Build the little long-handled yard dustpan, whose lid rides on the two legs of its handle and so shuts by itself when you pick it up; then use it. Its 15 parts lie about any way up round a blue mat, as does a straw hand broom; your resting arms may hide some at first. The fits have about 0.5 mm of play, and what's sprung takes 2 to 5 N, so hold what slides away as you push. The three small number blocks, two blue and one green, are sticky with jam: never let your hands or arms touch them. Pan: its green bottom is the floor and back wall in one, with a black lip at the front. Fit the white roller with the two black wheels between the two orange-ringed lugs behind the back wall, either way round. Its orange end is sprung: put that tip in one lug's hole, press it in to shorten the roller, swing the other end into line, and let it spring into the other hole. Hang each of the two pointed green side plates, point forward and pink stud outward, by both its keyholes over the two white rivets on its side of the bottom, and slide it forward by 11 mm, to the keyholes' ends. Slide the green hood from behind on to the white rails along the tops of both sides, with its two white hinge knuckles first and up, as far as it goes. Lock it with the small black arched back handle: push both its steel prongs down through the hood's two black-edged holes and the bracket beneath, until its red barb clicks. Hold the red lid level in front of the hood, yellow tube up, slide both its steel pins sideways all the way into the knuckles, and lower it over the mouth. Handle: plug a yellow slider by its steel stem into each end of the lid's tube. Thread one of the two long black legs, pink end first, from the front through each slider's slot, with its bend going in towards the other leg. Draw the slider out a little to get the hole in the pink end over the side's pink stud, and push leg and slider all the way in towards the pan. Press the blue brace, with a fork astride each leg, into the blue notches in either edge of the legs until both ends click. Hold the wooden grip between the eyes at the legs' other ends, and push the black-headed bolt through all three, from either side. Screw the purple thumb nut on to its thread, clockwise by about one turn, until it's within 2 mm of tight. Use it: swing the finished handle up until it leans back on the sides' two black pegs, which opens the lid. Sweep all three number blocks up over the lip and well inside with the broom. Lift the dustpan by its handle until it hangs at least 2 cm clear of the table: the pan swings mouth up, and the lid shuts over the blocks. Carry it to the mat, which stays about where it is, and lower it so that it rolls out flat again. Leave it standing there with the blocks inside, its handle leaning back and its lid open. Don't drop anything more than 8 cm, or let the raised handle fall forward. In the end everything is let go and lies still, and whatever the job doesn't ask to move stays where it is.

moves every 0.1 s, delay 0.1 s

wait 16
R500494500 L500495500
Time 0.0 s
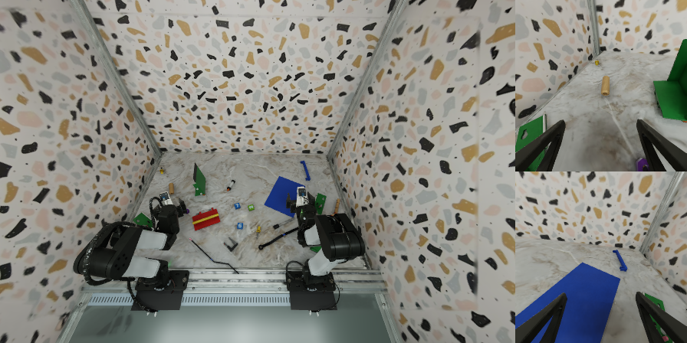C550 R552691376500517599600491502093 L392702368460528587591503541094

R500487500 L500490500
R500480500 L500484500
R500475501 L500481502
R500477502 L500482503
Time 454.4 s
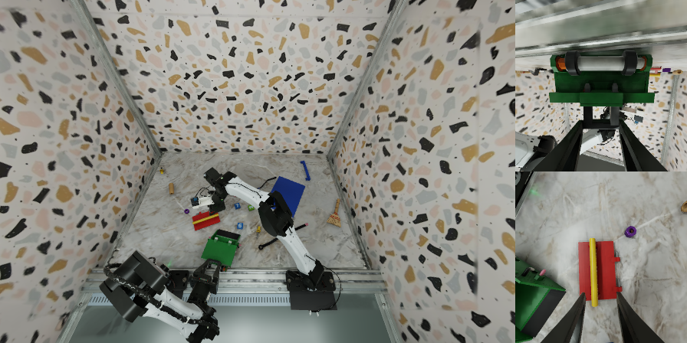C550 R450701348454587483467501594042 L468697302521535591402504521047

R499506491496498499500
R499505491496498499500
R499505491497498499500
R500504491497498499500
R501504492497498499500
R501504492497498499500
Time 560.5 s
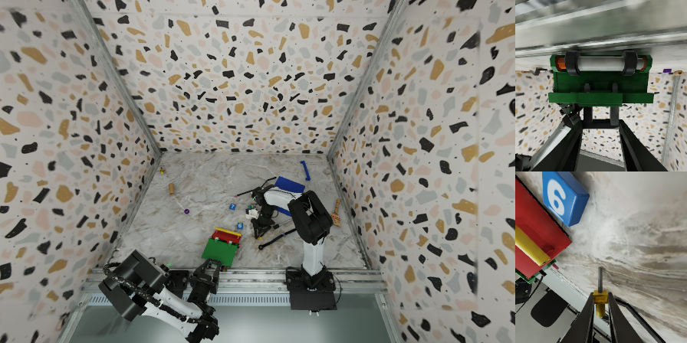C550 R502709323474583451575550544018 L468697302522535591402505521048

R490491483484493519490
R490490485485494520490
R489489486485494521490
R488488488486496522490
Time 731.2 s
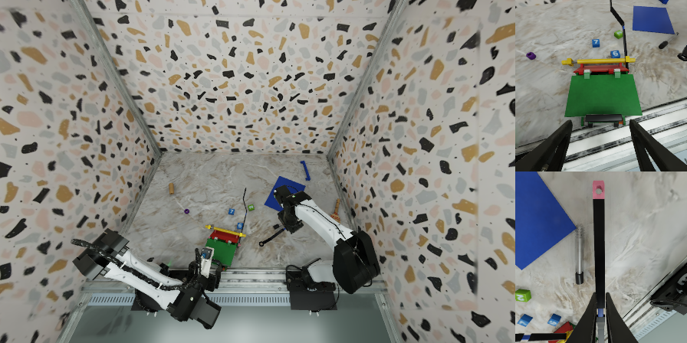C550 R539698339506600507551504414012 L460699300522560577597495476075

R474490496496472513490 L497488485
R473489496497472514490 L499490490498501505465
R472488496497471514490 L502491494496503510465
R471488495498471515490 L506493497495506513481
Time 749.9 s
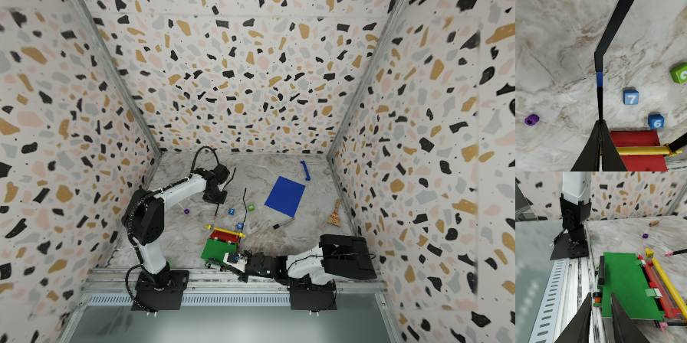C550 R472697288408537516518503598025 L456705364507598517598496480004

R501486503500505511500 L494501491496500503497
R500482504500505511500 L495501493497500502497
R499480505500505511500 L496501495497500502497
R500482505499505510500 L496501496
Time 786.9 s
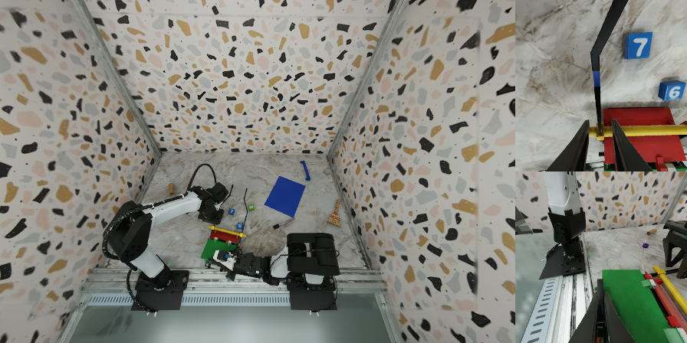C550 R460697291406527520522505597009 L454712342508599511598495480031

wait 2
L500498501
L500498501
L500498501
L501498501
L500492501
L499486501
L499480501
L501475502
L502479504
L501481503
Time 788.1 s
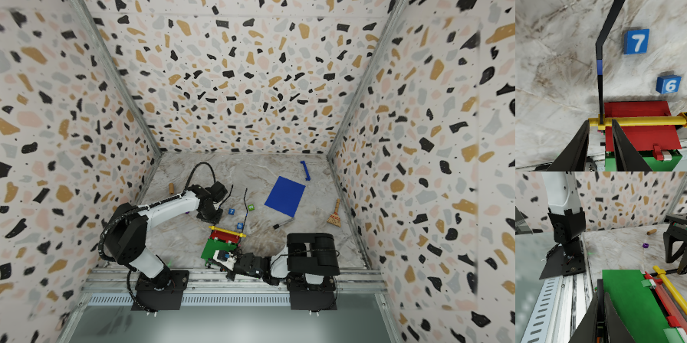C550 R460697291406527520522505597009 L453708341507599510598495480031

L501483502
L501482503
L502484504
L502485504
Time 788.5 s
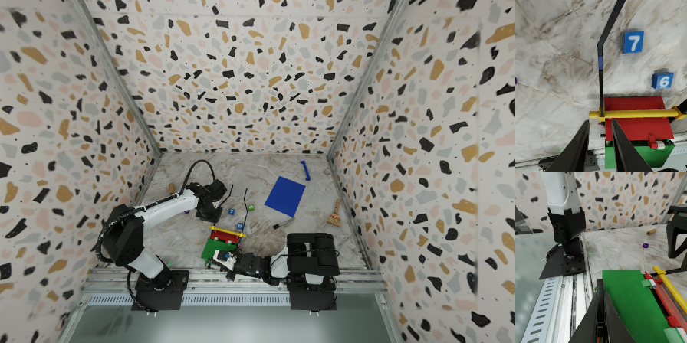C550 R460697291406527520522505597009 L452706341507599510598495480031

L502485504
L503484504
L503483505
L502485504
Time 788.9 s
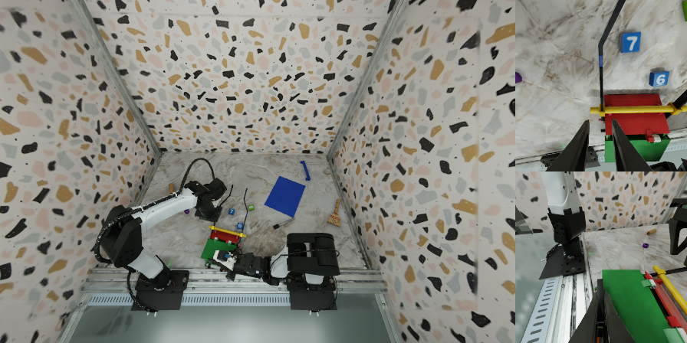C550 R460697291406527520522505597009 L452703340507599510598495480031

L502488504
L502491504
R500500500500500500529 L503492505
R500500500500500500529 L503492505
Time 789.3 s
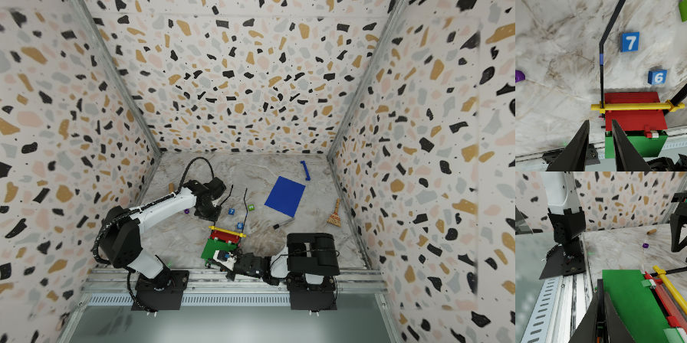C550 R460697291406527520522505597012 L452701340507599509598495480031

R500500501500500500521 L503492506
R500500503 L504492506
R500500503 L504492506
R501500503 L504492506
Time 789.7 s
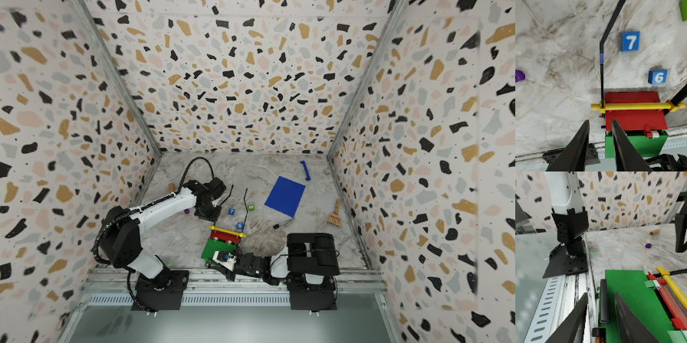C550 R460697290405527517520506598036 L452701340507599509598495480031

R501500504 L504492506
R501500504 L504492506
R501500504 L503494505
R501500504 L502495504
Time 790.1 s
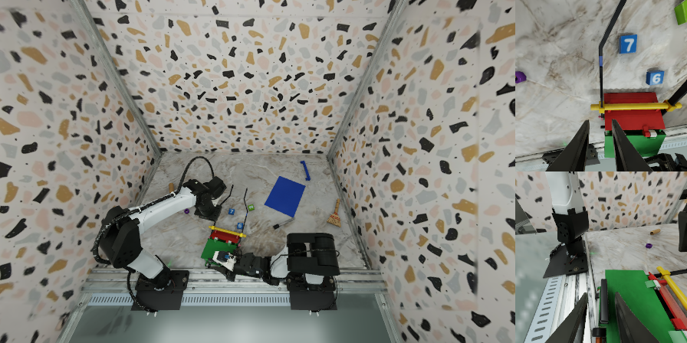C550 R460697290405527517519506598036 L452701341507599510598495479031

R501500504 L502495504
R501500504 L502495504
R501500504 L502495504
R501500504 L502495504
R500500503 L502496503
R500500503 L501498502
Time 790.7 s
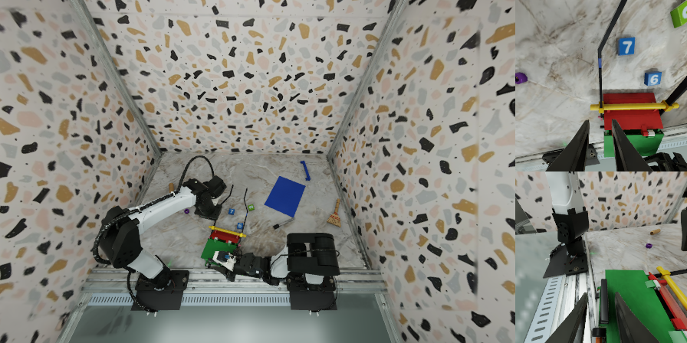C550 R460697290405527517519506598036 L453700341508599511598495479031

R501500503
R500500503
R500500503
R500500503
R500500503
R500500503
R500500503
R506498501
R512497500
R518495499
R519493499
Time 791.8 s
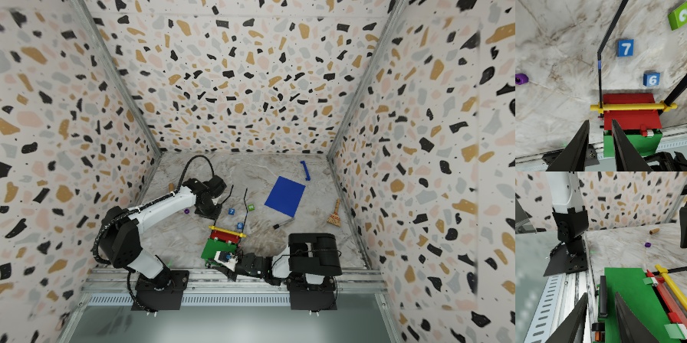C550 R462697290405527518520505598036 L453699342508599511598495479031

R519495499
R519498498
R519501497500502497500
R519502496500501497500
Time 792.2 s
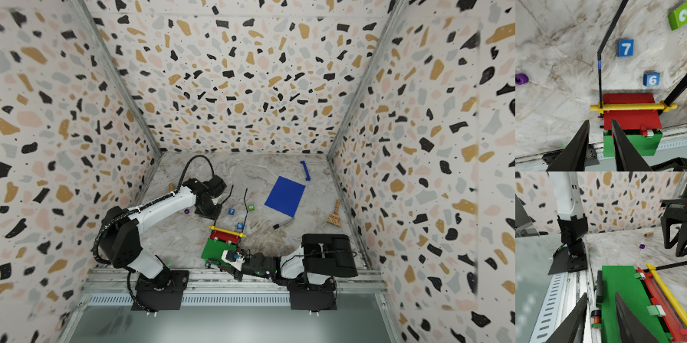C550 R467693290405524519521505598036 L453699342508599511598495479031

R507494498499501499505
R496486502499500501505
R484469506498499505500
R475453509498498509500
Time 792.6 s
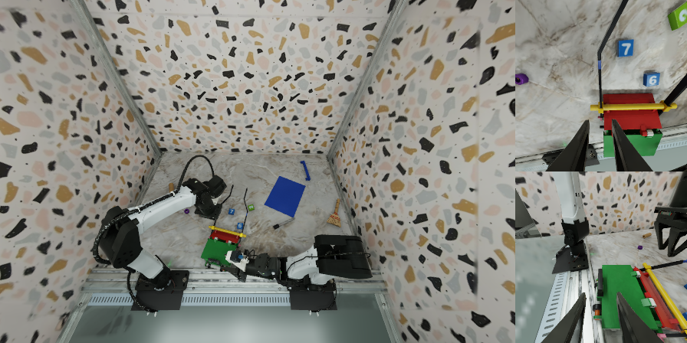C550 R470690289404523519521506598041 L453699342508599511598495479031

R474440510498497512500
R477438508498495512500
R483439507498494510500
R487439507499494510500
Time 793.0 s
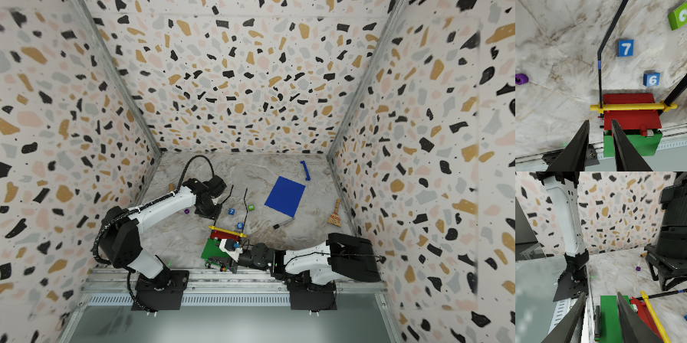C550 R464672294402510519520508598041 L453699342508599511598495479031

R492437506500493509500
R495437505500493509500
R500437507501494508500
R502437509502495507500
